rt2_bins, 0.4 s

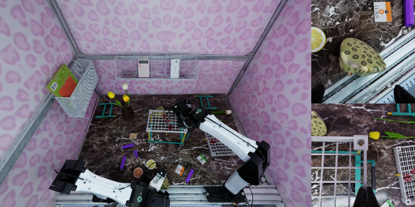R 332 -111 217, 52 -13 -84, -8 -99 11, 4. L 26 60 87, 40 -32 -86, -58 -81 3, 92. Camera -81 59 886, 63 1 -77, 0 -100 -1

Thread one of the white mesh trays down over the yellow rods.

0 127 125 121 130 129 128 255 128 128 128 128 128 128 1
